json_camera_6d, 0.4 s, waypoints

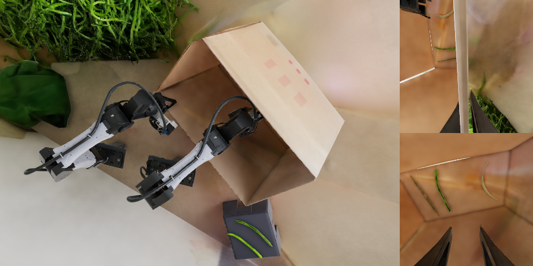R 201 -67 1060, 65 -37 67, 47 88 3, 45. L -103 -115 1056, 71 -24 66, -52 45 72, 8. Camera 1367, -18 10 -98
{"right": {"position": [0.201, -0.067, 1.060], "rotation": [0.598, -0.295, -0.745, 0.475, 0.879, 0.034], "gripper": 0.045}, "left": {"position": [-0.103, -0.115, 1.056], "rotation": [0.471, 0.860, -0.197, -0.521, 0.452, 0.724], "gripper": 0.008}}

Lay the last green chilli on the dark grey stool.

{"right": {"position": [0.225, -0.203, 1.141], "rotation": [0.411, -0.418, -0.810, 0.642, 0.764, -0.069], "gripper": 0.046}, "left": {"position": [-0.103, -0.115, 1.056], "rotation": [0.471, 0.860, -0.196, -0.521, 0.451, 0.725], "gripper": 0.000}}
